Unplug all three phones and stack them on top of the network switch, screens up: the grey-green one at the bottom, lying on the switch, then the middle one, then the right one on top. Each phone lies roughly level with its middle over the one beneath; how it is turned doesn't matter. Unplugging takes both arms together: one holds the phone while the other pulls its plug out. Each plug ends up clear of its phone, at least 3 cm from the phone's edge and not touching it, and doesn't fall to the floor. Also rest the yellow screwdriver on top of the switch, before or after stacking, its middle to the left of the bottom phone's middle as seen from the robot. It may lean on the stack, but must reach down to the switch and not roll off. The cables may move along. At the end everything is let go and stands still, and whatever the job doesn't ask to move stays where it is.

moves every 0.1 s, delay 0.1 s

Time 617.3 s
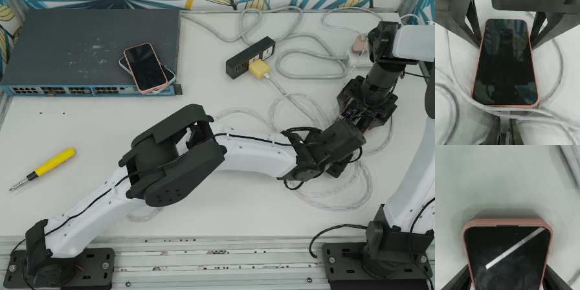C559 R583677375500600501576500435074 L566676354552565556575497434009

R512512513502498495490 L480502475497499508492
R511508512502499496490 L486502479497500506492
R510505512503499496490 L490502482498500506492
R510502511503499496490 L491501482498501505492
R509499511503499496490 L491500482498501505492
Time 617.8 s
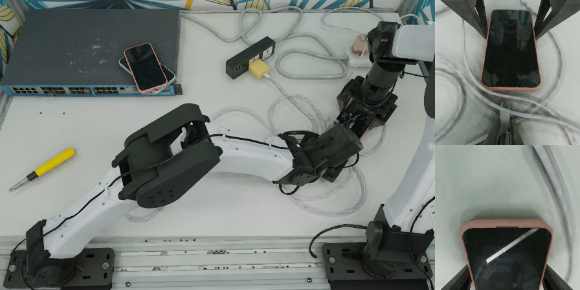C559 R584677375501600501577500436075 L563676352549566557577498436009

R508498510502499496490 L491501482498502505492
R506498506501499497490 L493501484498502505492
R505498506 L497501488498502504492
R505498506 L499501492
R505498506 L501500495
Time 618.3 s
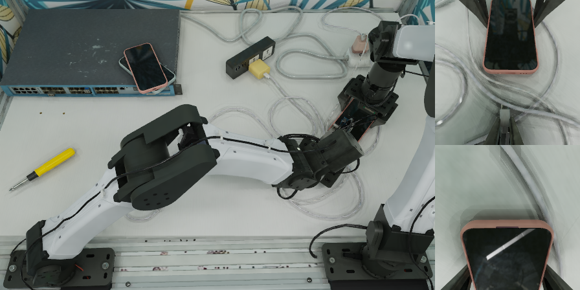C559 R585678376502600502577500436074 L560676349546569556577501436009

R505498506 L502500497
R505498505 L502500498
R504499503 L502500498
R502499501 L502499499
L502500499
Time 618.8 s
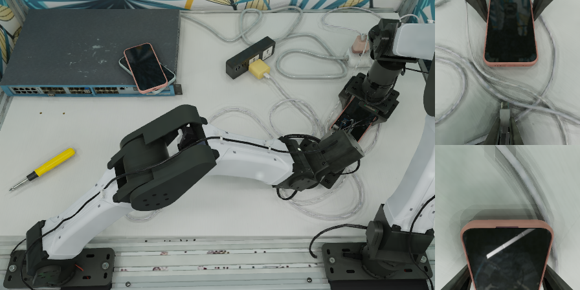C559 R586677378504600503577499437074 L560676348545570556577502436009

L502499499
L502499499
L502500499
L502499499
L502499499
R500500500500500500519 L502499499500500499520
R500500500500500500519 L502500499500500499520
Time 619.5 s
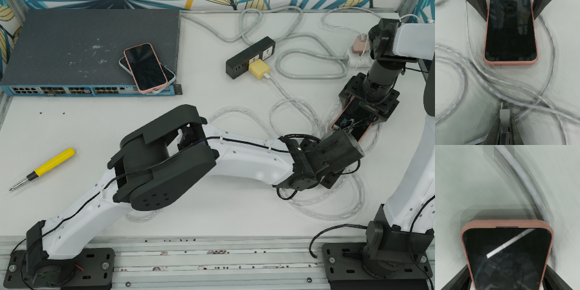C559 R586677378504600503577499437076 L560676348545570555577501436010

R500500499500500500515 L502500500500500499516
R498501498 L498500505
R497502497 L497500506
R497502497 L497500506
R499494500505500496500 L491488505
R501487503511501492500 L484477504
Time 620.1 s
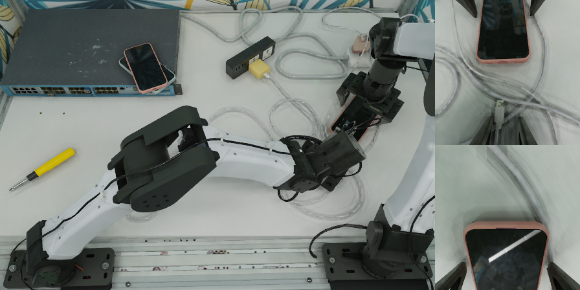C559 R587677378505600504577498436092 L561676346547570554575500434027

R503484505515502488500 L475466502500500501500
R503481509518502487500 L473455502
R503483513518502487500 L480447506502501495500
R502487510518502487500 L479444512503501492523
R501488507518502487500 L475448514503501492523
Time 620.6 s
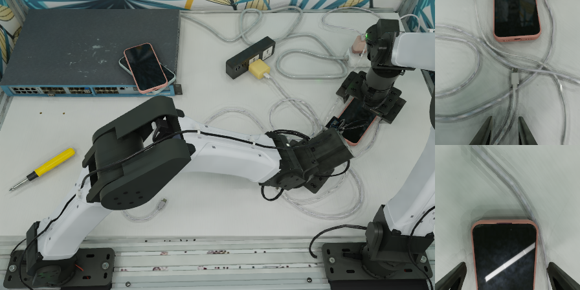C559 R588674379516597517577498436092 L550672342541577549574503433027

R499489505517502489500 L477457515503501493512
R499487506517502489500 L476465514503501494500
R499487507518503489500 L473471512503502495500
R498487505517502490500 L472475510503502495500
R498487504518502489500 L472474512503502495500
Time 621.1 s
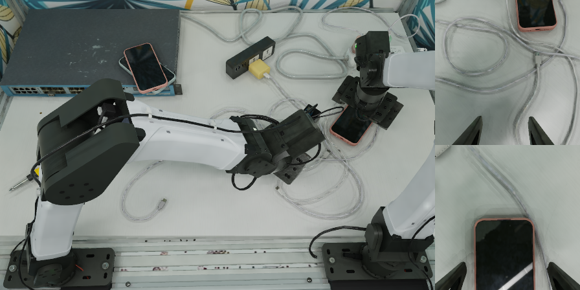C559 R587673378530590532577498436092 L534665343540580545573502432050

R498486504519503489500 L472473513504502494500
R498486505518503490500 L475474512504502494500
R498485505519503490500 L473475512504502494500
R499484505520503489500 L473475512504503494500
R498485504519503490500 L474476512504503495500
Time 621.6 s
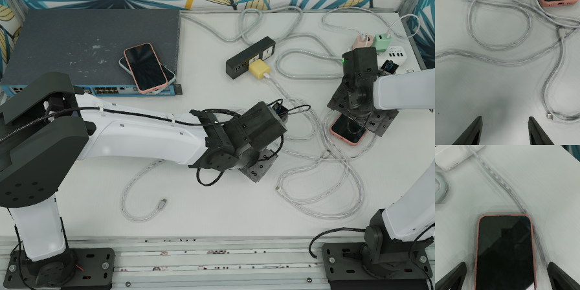C559 R585673376540580545577498436092 L518664342538583541572502431050

R495489500517501491500 L473477512504503495500
R493494497514500493500 L472478511503504496500
R492496494512499494500 L473480510503504496500
R495497498510500496500 L471481510503504496500
R498496503509501498500 L469482510504504497500
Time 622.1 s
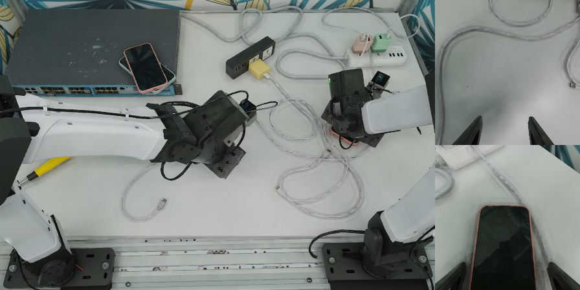C559 R583674373546571553578496437092 L502662342536586537571500429050

R500496505508502499500 L471483509504504497500
R500501503505501499500 L471483509504505497500
R500507499503501499500 L470483509504505497500
R500509498 L472484509504505497500
R500508497 L470485509504505498500
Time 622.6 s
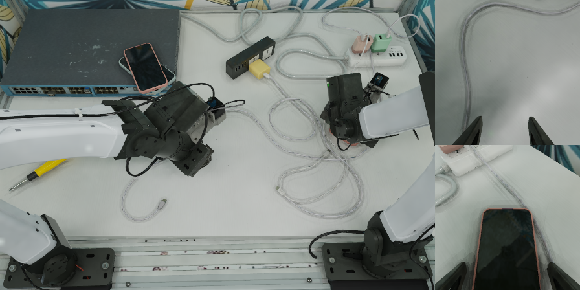C559 R583675374547567557577499437092 L486661342535588532569499428050

R499506498502501500500 L468486508503506498500
R499505498 L471487508504506498500
R499504498501501499500 L469487507504507498500
R499504497 L469487507504508498500
R499504496 L471487508504507498500
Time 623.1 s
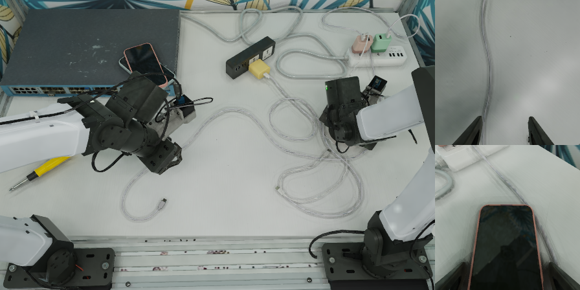C559 R583677374548567557577499436092 L471660342534590528568497426050

R499504496 L470487508505507499500
R499504496 L468488507505508499500
R499504495 L471489507505507499500
R499504495 L469489509505507499500
R499504495 L468489509506507499500
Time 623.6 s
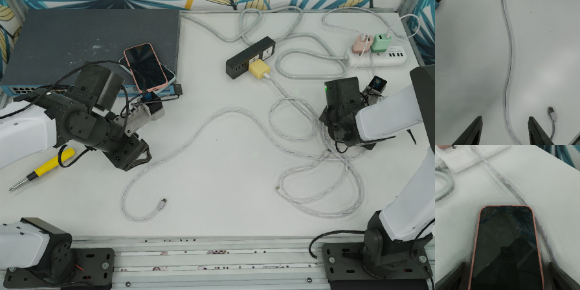C559 R583677374548567557577499436092 L457658342533591525567496426050

R499504496 L469489511506506499500
R500504496 L468488512507506500500
R500504496 L467488513507507500500
R500503497 L469487515508506500500
R500503497498499500471 L467487516509506501500
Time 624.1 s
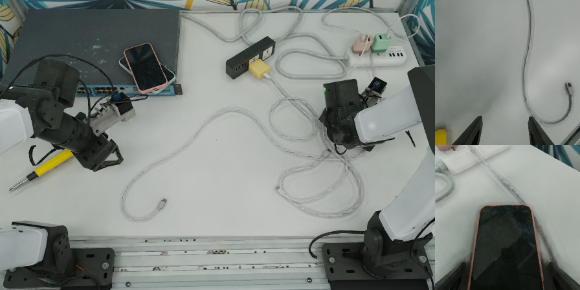C559 R583677374549565558576500435092 L442659341532592520567493426050

R500504497498499500471 L465489515508507502500
R499503497497499501483 L465490515508506502500
R500504497497499500489 L463493514508506502500
R500504497497499500489 L462495513508507503500
R500503497498499500489 L464495513508506503500
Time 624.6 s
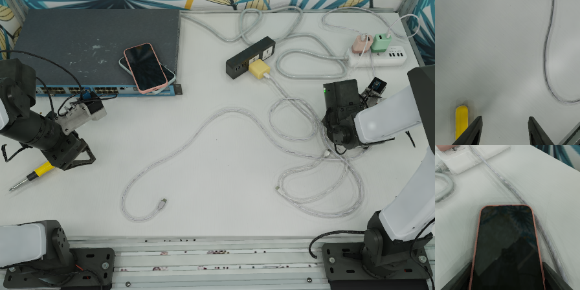C559 R583677374549565558576500435075 L426659342531593519568493427050

R500498496497499500490 L463497511507507504500
R500494496497499500490 L464497510507507504500
R500490496 L465498510507506504500
R501489497 L472497511507506504500
R501484500 L476497511508505504500
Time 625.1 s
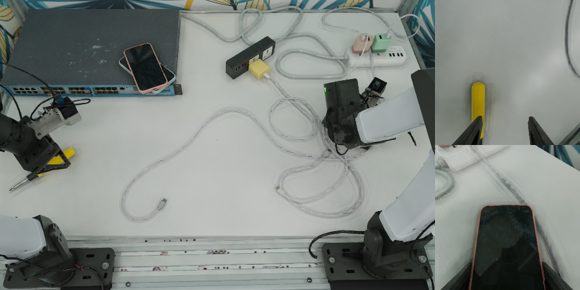C559 R583676372548567557577498436075 L413662340530594517567492426050

R501480503 L478497511507504504500
R501476505 L478497510507503504500
R501475508504501500490 L479496511507503504500
R501473512506502500490 L481496511507503504500
R501471515508502500490 L482496511506502504500
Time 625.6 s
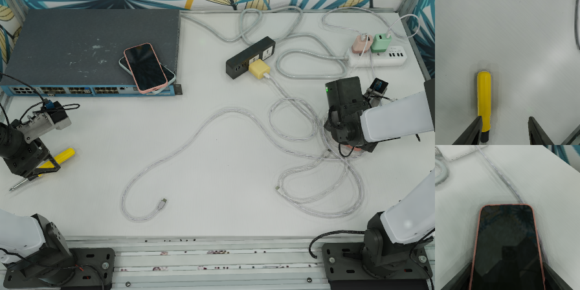C559 R583675369547571552578493438075 L407663339530594516566492425050

R501469517509502500490 L482496511506502504500
R501467519511502500490 L481496511506502504500
R500467521512502500490 L482496511506502504500
R500468523513503500490 L485495511506502504500
R500468525514503501490 L488494511506502504500
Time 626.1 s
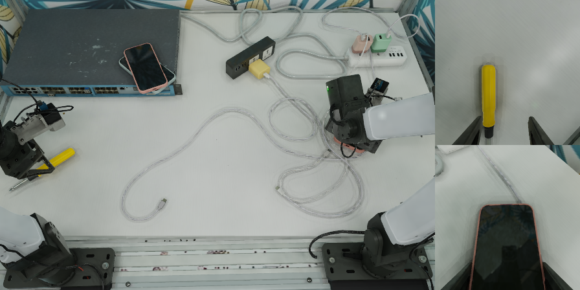C559 R583675366547573549578490439075 L404664339530594516565492425050

R500468525515503501490 L489494511506501504500
R500469525515503501490 L489494511506501504500
R500469526515503501490 L489494511506501504500
R500471524515503501490 L490494510505501504500
R501478519512503500490 L493496508504501503500
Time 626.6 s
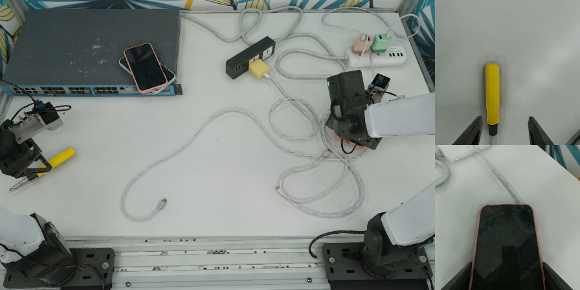C559 R582671369547572551578493438075 L403663340529594517565494424050

R503487511508502499490 L496498505503500502500
R503494505504502499490 L498500503
R502497503
R501499501
hold
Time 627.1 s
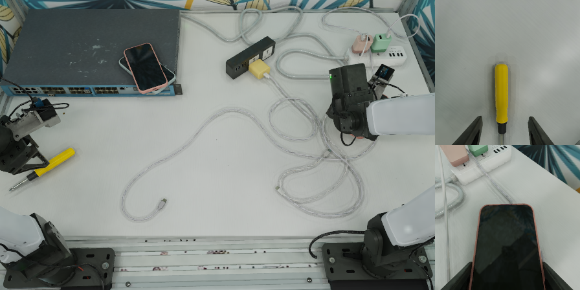C559 R583667373548567556577498437075 L401663342527594520564498423050

hold
hold
L501500498
hold
L501500498
L501501498
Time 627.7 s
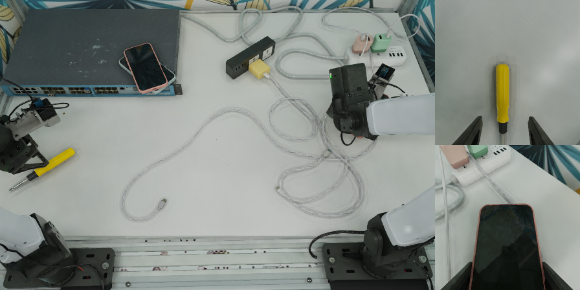C559 R583667373548567557577498436075 L401662342527594521564499423050

L501501498
L501501498
R496493498497496500490 L500509503500499500500
R493486496495493499490 L498517508501499501500
R488473496494488499490 L497524512
R483465496493484500490 L496527515502499501500
R484476495493485500490 L496520513
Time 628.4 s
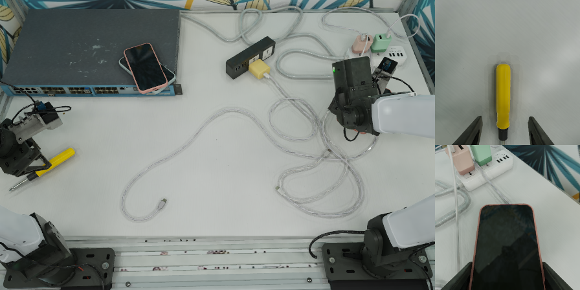C559 R582662373547567557579498438075 L401666343526594521565499424050

R479480497493485500490 L499516509
R475484499493484500490 L501515506501501501500
R474483501494485500490 L503515503
R468478506498485501490 L503514502
R464477508500484502490 L502512502499501500500
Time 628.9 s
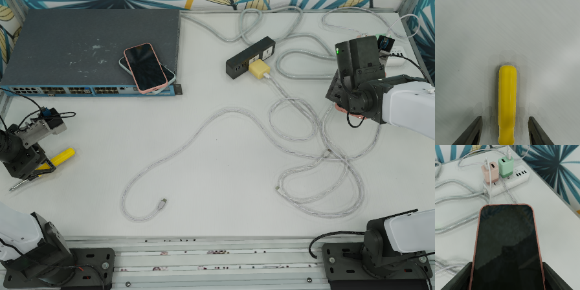C559 R576649375538567564587497451075 L400673344526594522566500425050

R465483506499485502490 L502511502
R461488507499485501490 L502510502
R457492508498485501490 L503508501498501499500
R460495507498486501490 L503507501
R459501508497486500490 L503505501
